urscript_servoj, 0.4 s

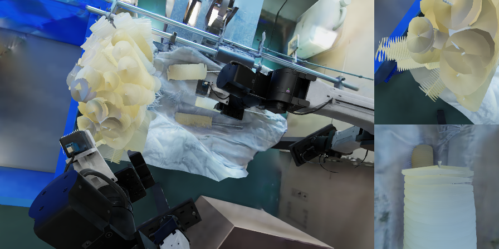R joints 47 119 104 -63 -5 -3, 298 30 120, 8 21 -97, 77 -63 -7, 28. L joints 14 77 97 -84 6 11, 274 357 305, 44 0 -90, 2 -100 1, 95. Camera 303 277 754, -4 -21 -98, -40 -89 20
servoj([0.8191, 2.0727, 1.8204, -1.1033, -0.0795, -0.0494]) # right
rq_move(179) # right
servoj([0.2361, 1.3447, 1.6848, -1.4661, 0.1116, 0.1908]) # left
rq_move(0) # left

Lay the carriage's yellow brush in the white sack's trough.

servoj([0.9005, 2.2245, 1.8757, -1.0931, -0.0908, 0.0548]) # right
rq_move(255) # right
